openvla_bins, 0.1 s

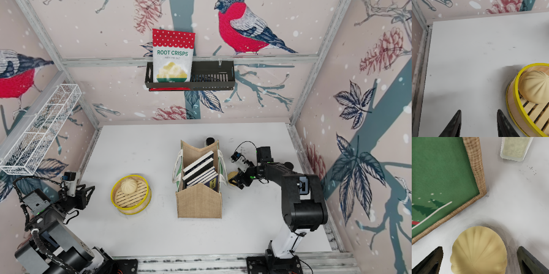R 141 181 979, -60 23 76, 57 -55 61, 84. L -492 212 863, 20 -32 93, 98 14 -16, 39. Camera 912, -1 -64 -77

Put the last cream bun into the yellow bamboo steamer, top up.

127 131 130 127 128 127 230 128 128 128 128 128 128 110
